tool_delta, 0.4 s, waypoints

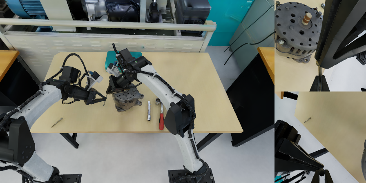R -124 641 440, -69 71 -12, 62 67 40, 8. L -150 664 418, 83 54 11, 44 -53 -73, 3. Camera 844, 2 82 57, 100 -2 0

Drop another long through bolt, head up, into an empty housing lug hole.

R501499499500502500492 L500500500499500501516
